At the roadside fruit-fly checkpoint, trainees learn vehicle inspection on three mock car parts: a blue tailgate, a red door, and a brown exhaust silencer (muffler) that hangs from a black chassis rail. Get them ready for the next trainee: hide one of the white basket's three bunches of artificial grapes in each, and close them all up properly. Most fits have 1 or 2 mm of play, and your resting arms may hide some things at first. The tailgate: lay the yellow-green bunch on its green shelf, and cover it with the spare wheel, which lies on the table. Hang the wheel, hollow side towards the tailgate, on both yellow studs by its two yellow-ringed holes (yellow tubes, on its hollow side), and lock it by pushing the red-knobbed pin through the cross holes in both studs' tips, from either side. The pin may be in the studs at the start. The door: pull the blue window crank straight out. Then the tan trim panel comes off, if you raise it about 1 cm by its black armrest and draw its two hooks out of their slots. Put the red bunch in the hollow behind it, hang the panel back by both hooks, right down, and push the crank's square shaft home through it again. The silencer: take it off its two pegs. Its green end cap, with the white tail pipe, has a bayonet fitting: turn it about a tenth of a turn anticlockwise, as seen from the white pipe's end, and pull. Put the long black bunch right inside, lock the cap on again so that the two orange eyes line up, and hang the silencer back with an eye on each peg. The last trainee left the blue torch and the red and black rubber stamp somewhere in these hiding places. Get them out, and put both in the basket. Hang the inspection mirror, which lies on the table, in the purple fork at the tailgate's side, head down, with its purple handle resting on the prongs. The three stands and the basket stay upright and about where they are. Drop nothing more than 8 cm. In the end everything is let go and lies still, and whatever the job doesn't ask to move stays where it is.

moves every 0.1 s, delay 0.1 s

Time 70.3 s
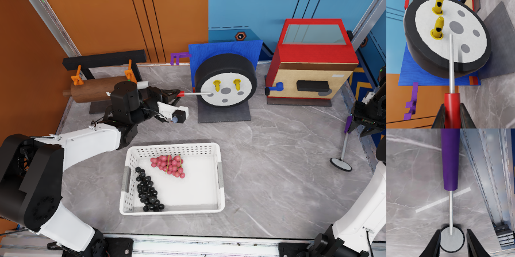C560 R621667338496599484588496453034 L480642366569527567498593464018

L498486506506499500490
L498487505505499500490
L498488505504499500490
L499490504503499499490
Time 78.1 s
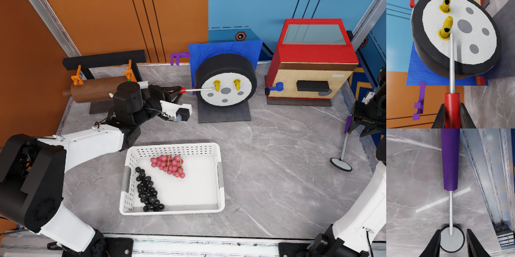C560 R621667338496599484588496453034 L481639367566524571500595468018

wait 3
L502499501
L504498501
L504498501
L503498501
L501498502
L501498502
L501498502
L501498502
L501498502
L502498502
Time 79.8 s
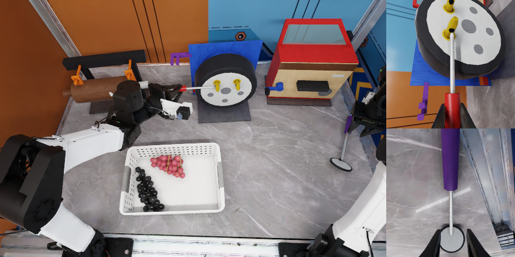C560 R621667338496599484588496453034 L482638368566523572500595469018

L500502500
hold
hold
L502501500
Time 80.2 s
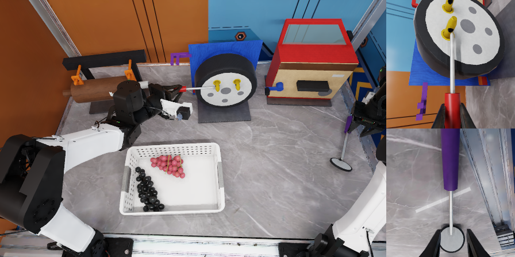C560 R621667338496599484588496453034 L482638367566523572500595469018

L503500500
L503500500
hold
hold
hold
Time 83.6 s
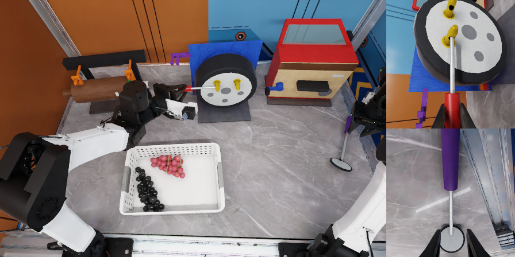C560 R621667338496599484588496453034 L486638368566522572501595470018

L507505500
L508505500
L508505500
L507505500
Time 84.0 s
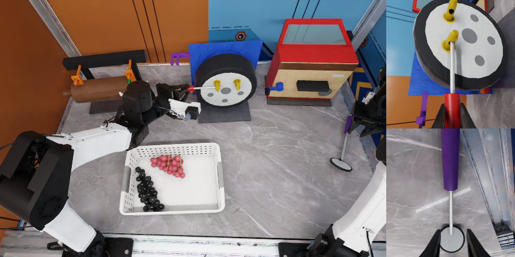C560 R621667338496599484588496453034 L488638368566522572501595470018

L507505500
L507505500
L507505500
L508505500
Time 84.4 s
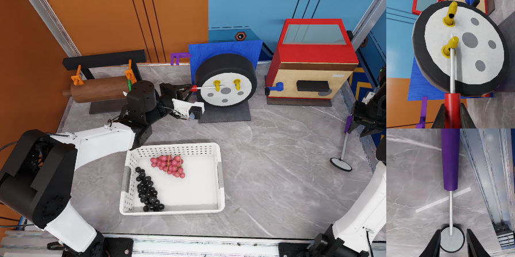C560 R621667338496599484588496453034 L491638368566522572501595470018

L508505500
L507505500
L507505500
L507505500
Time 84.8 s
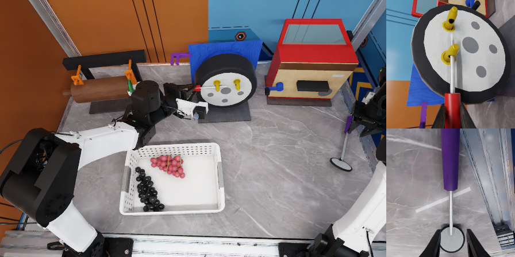C560 R621667338496599484588496453034 L493638368566522572501595470018

L507505500
L507505500
L508505500
L507505500
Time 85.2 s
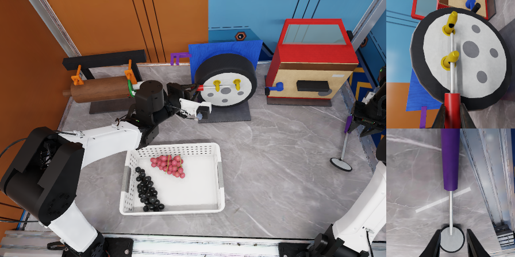C560 R621667338496599484588496453034 L496638368566522572501596470018

L507505500
L507505500
L507505500
L508505500
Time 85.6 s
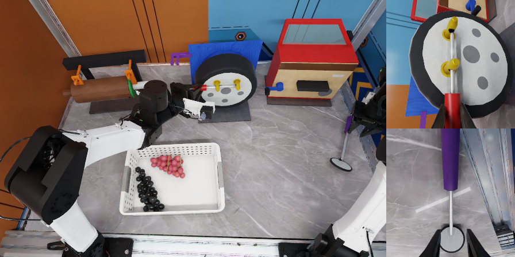C560 R621667338496599484588496453034 L499638368566522572501596470018

L508505500
L507505500
L507505500
L507505500
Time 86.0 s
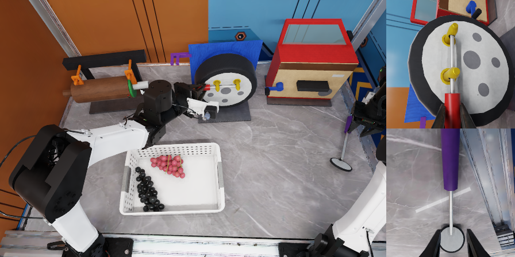C560 R621667338496599484588496453034 L501638368566522572501596470018

L507505500
L507503500
L507502501498500500490
L506501501
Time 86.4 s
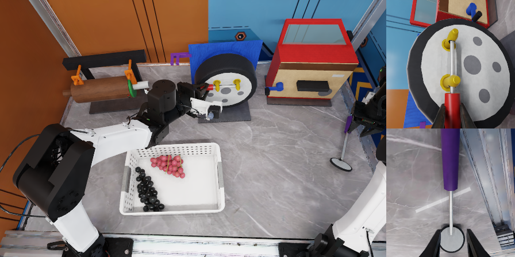C560 R621667338496599484588496453034 L504638368566522572501595470018

L504501500
hold
hold
hold
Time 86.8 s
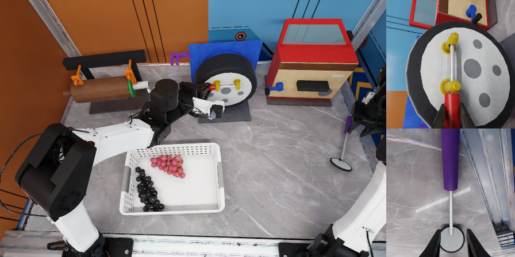C560 R621667338496599484588496453034 L505638368566523572501595469018

hold
L500501500500500500517
L500501500500500500517
L500501500500500500515
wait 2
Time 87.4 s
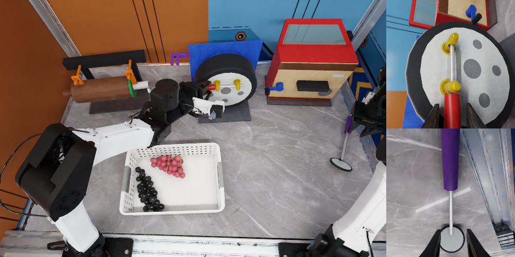C560 R621667338496599484588496453034 L505638368566523572501595469033

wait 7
R499513499503500500500 L488496490
R498525497505500500500 L477492479
R496537495506500501500 L462490478500497501540
R497537501510499500500 L453485482501496501540
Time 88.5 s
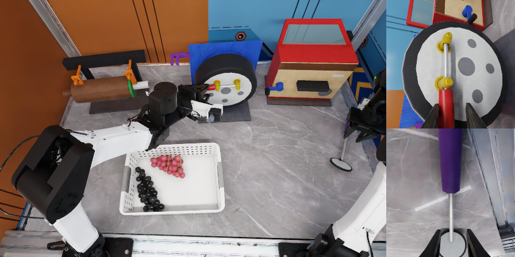C560 R619675334494598481588496453034 L502639365565524572500595468043

R501520510512499498500 L441490501500492504540
R505505515512499498500 L433498514498490506526
R500500500500500500500 L500500500500500500516
R500500500 L500500500500500500500
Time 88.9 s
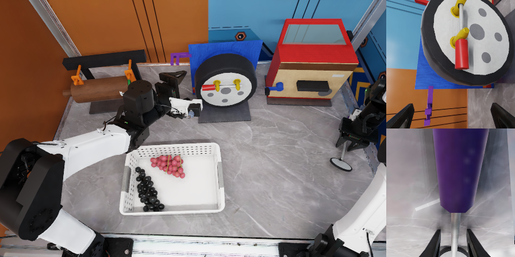C560 R618682333493598483588498453034 L482635369555524580504595469098

L513498494501503499500
L496495501
L490495504
L494495502
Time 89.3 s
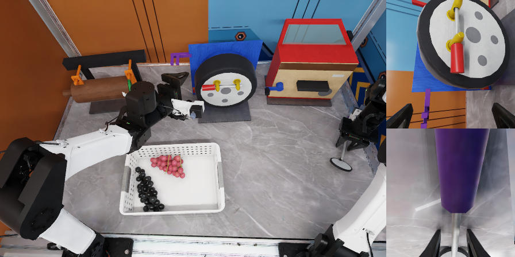C560 R618682332492598482588498453034 L488636366559524577502595468098

L496495502
L496495501
L496495501
L497495501
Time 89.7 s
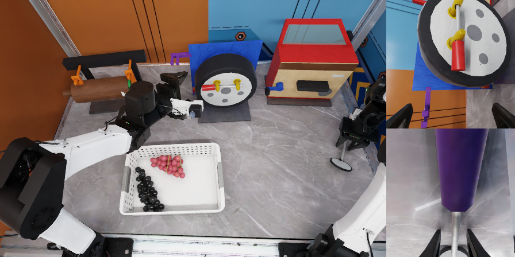C560 R618682332492598482588498453034 L487636367558524578503595469098

L499496500
L500496499
L500497498
L500497499
R500500500501500500467 L500497499
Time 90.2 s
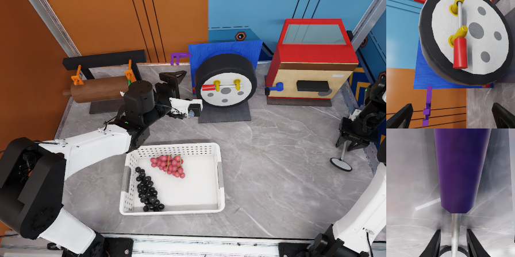C560 R617682332492598481588498453034 L486635367558524578503595469098

R500500500501500500467 L500498499
R500500500501500500487 L500498499
R500500501501500500495 L500498499
R500500501501500500495 L500499499
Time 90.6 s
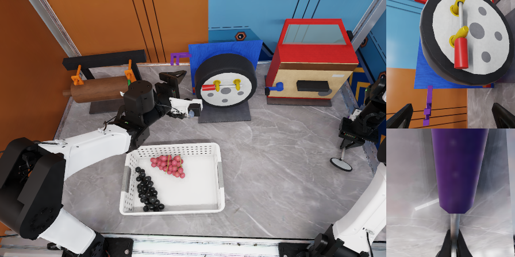C560 R618682332492598481588498453007 L486635367558523578503595469098

R500500501501500500495 L500500499
hold
hold
hold
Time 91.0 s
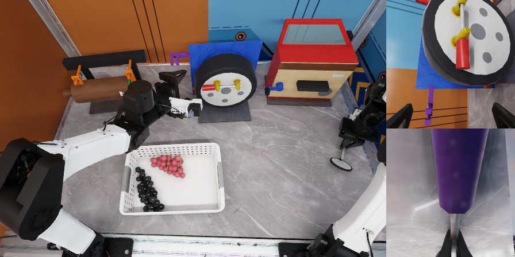C560 R618682332493598481588498453007 L486634367558523578503595470098

hold
R497482501502499499495 L476501508498496503500
R494464501503497499495 L452502516497491505500
R481456498508489497495 L432504521496487507500
R471451494513482494495 L427507519495487508500
R457458491519474491495 L431511513493489509500
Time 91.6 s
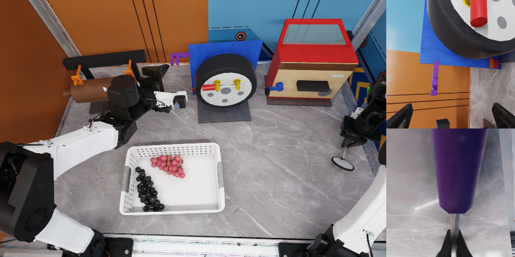C560 R614675330495599485591499458007 L467633374546525585505595469098

R452470493522469489495 L432513509492490509500
R455476510526468485495 L432514505491490509500
R459476528530469481495 L432514502490490508500
R459467550534475479495 L432513498491490507500
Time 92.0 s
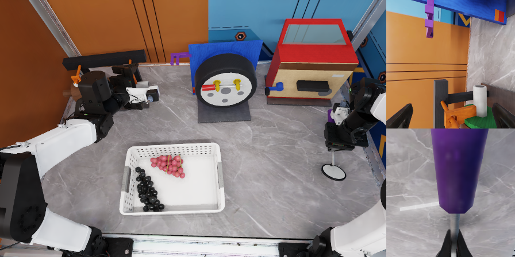C560 R595668326506600504599495489007 L442637377531534589505593463098

R458459561536480479495 L433511496492490507500
R456450566537486482495 L434515491492491506500
R454446563537491486495 L436520488491491506500
R452441554537496490495 L439528483491492505500
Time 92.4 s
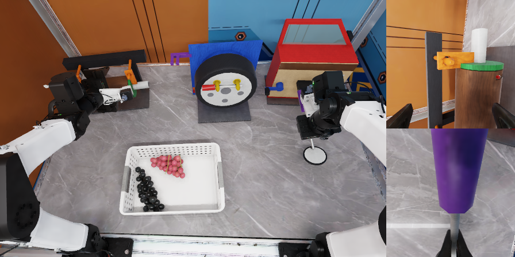C560 R578659341517592535597479510007 L417640376515540590507591458098

R448435550538498494495 L443535479491492504500
R445427543539499499495 L466531483492496503500
R442421539540500502495 L488524490493500502500
R441416531540501506495 L503514497496503501500
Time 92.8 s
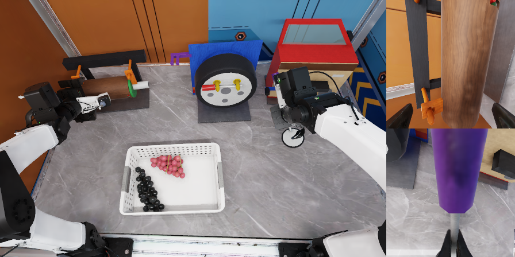C560 R559648350516579559594470514007 L400645371504545589509589455098

R439413525539501509495 L508513499496504501500
R439411516538502513495 L507513499496503501500
R440409510537502516495 L507513499496503501500
R441410501535502520495 L506513499496503500500
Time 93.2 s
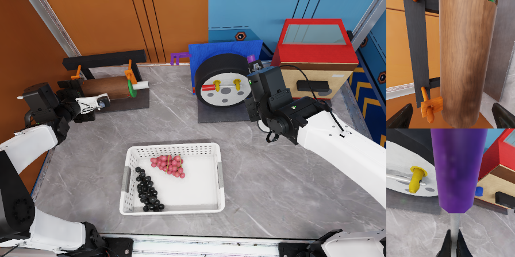C560 R537633353507561579595471513007 L401645371505545589507589455098

R442411495534502522495 L504512498496502499500
R445410487532502525495 L502511498496501499500
R448407481531502528495 L501507499
R450408478529503531495 L500503500
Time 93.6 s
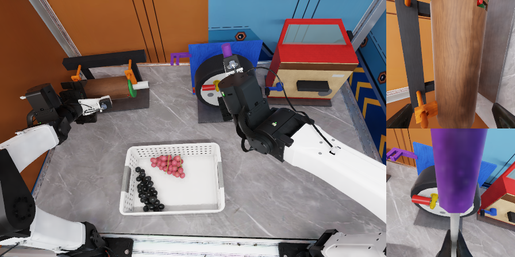C560 R519620349496545589597480515007 L402648371507547588506588452098

R452409477528503534495
R452426490524504532495
R452445502519504528495 L500498501
R455476526514506521495 L500497501
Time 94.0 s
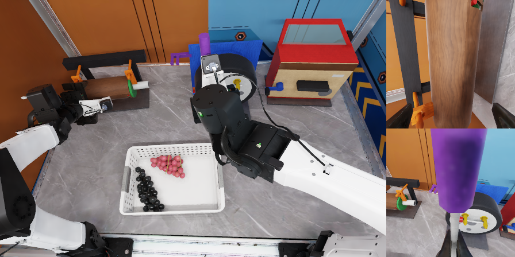C560 R498603342483523596598499517007 L402649371507549587507587451098

R456503540510506514495 L500497501
R462521547508506509495 L500497501
R466525549508505508495 L500498501
R475524551509505508495 L499498501
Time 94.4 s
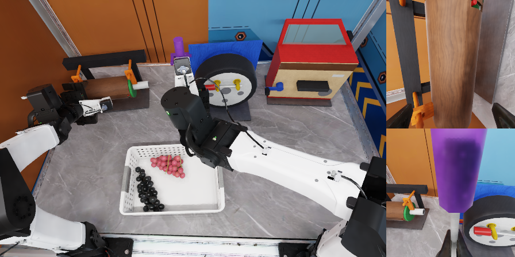C560 R485616352485522596599500515007 L402649371508549587507587451098

R477523550510504508495 L499498501
R479526546510503507495 L499498501
R480530543509502506495 L499498501
R485523539509502506495 L499498501
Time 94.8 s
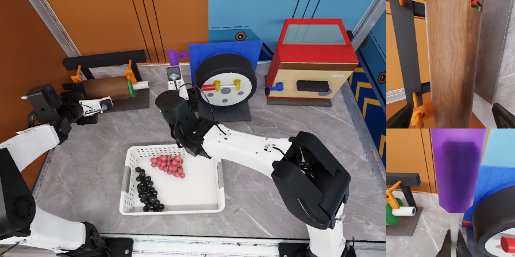C560 R480636366489522597599496512007 L402649371508549587507587451098

R489514537509502506495 L499498501
R492491538510501508495 L499498501
R492473540510501510495 L499498501
R493465530510501510495 L499498501
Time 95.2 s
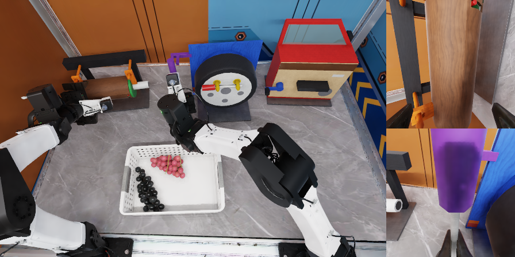C560 R478650377491523597599494511007 L402649371508549587507587451098

R495468518509501509495 L499498501
R496479507507500506495 L499498501
R495485504505500505495 L499498501
R495485504505500505495 L499498501
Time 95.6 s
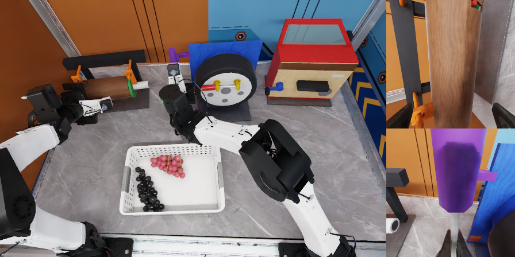C560 R477645382490519598599497511007 L402649371508549587507587451098

R496485504506501505495 L500498501
R496485504505501505495
R497487503504501504495
R499491502503501502495
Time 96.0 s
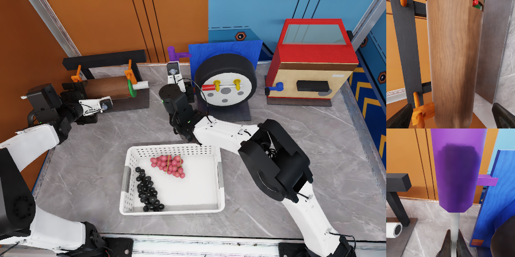C560 R476643383489516598599500511007 L402648371508548587507587451098

R501495501
hold
R501502500
R501503499
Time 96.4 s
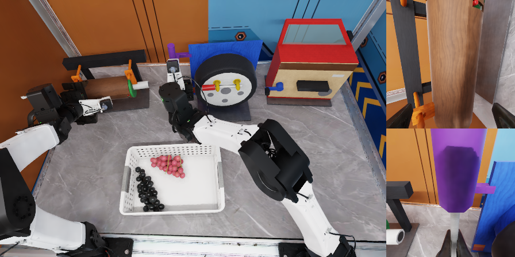C560 R476641383490513599599501510007 L402648371508548587507587451098

R501503499
R501502500
R501502500
R500502499
R500502499
R500502500
R500502500
R500502499
R500502500
R500502500
R500502500
hold
R500503502
R500504504
R499505506
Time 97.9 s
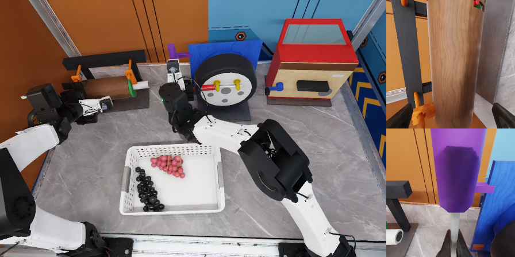C560 R476641383490513599600501510007 L402648371507548587507587451098

R498503507500499500495
R498500509
R499498510501498501495
R499497511
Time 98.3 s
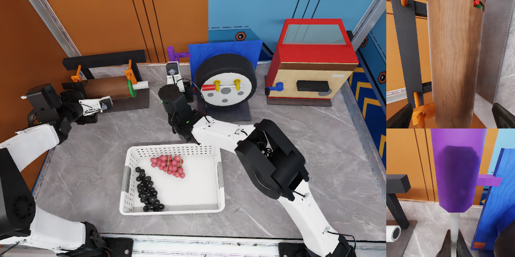C560 R476645385490514599600500510007 L402648371507548587507587451098

R500498511
R499496508
R499495506
R499495506
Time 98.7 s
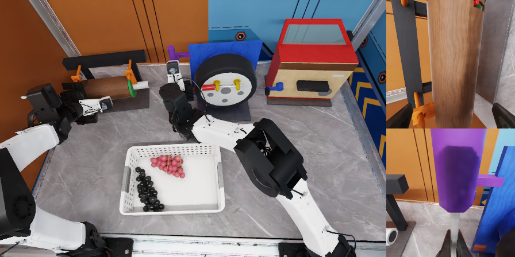C560 R476645386490514599600500510007 L402648371507548587507587451098

R499495506
R500496506
R500495505
R500496505
R500496504
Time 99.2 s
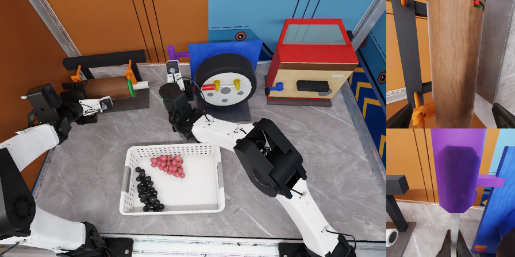C560 R476645386490514599599500510007 L402648371507548587507587451098

R501496504
R501497502
R501497501
R501497501
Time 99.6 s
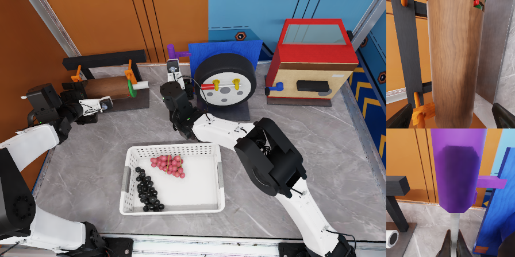C560 R475645387488514598599500512007 L402648371507548587507587451098

R502497501
R502497501
R501497500
R501497500
R501498500
R501498500
R501498500
R501498500
R501498500
R501498500
R501498500
R501498500
R501498500
R501498500
R501498500
R501497502
R502495503501502500495
R502496503
R502496503
hold
R496505496
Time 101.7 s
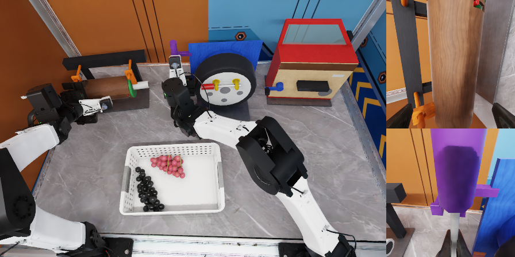C560 R477642389490512599599501510007 L402648371507548587507587451098

R496505496
R496505496
R496505496
R496505497
R497505498
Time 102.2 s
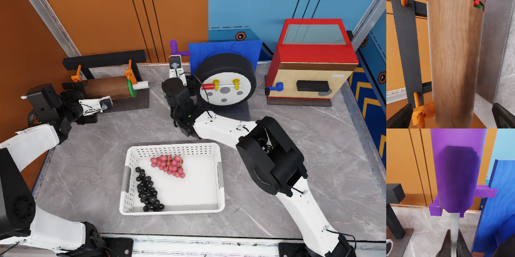C560 R477642389491512599600501509007 L402648371507548587507587451098

R498505499
R498506499
R498505499
R498505499
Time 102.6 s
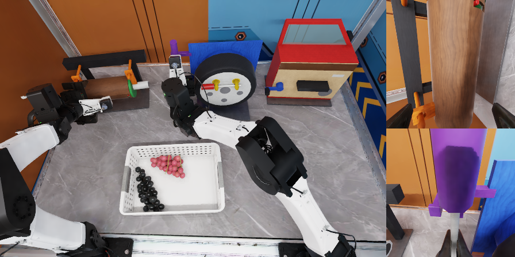C560 R477642389491512599600501509007 L402648371507548587507587451098

R498505499
R498505499
R499503499
hold
hold
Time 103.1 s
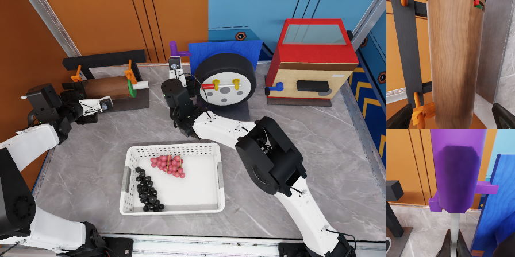C560 R477643389491513599600500509007 L402648371507548587507587451098

hold
R495500499
R492501499499499500495
R492500499
R494500499
R497500499
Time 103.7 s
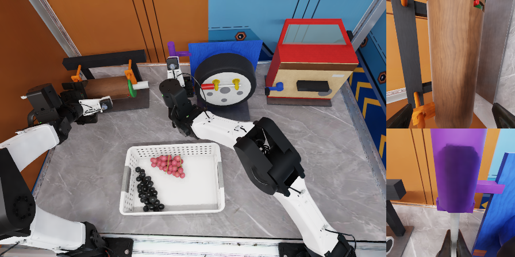C560 R476644389491514599600499510007 L402648371507548587507587451098

hold
R499498500
R499498500
R499498500
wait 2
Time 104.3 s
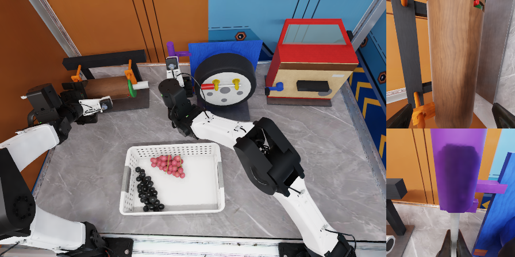C560 R475644389491514599600499510007 L402648371507548587507587451098

hold
R499499500
hold
hold
hold
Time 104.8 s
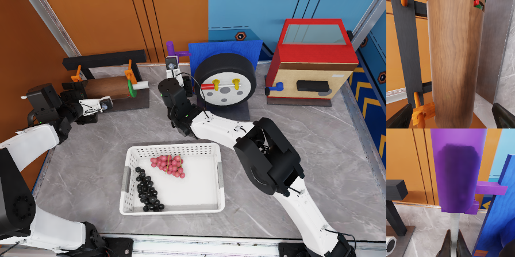C560 R475643389490513599600500510007 L402648371507548587507587451098

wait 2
R502500502
R503501505
R503501505
R503500504
R503500503
R503500503
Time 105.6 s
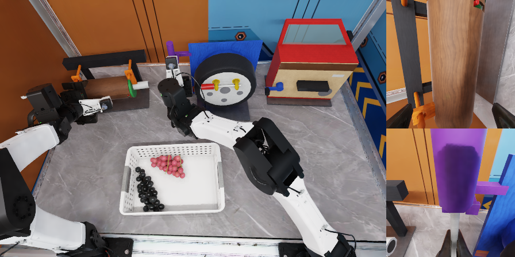C560 R475643389490514599600500510007 L402648371507548587507587451098

R503500503
R502500503
R501500502
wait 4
R502501498
R502502495
R502502495
R503502496
R503501496
R504500496
R504500496
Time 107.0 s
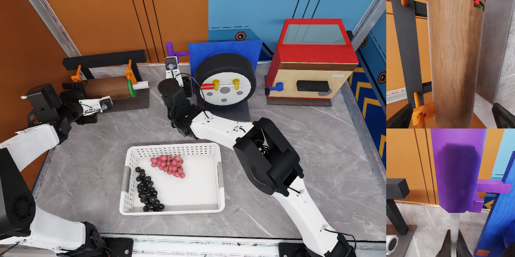C560 R474644389489514598599500511007 L402648371507548587507587451098

R505500496
R504498497
R503498497
R503498497
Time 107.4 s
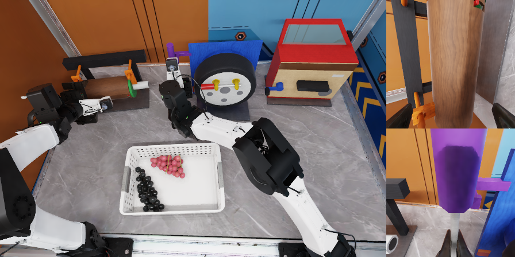C560 R475644389489513599599501511007 L402648371507548587507587451098

R503498498
R502498499
R502498499
R501499499
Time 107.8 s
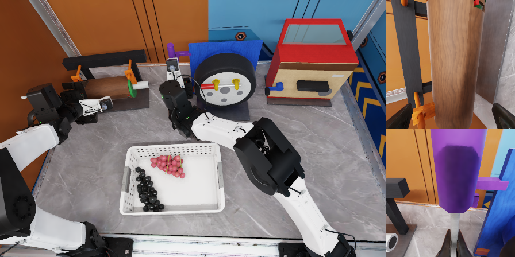C560 R475645388489513598599500511007 L402648371507548587507587451098

R501499500
hold
hold
hold
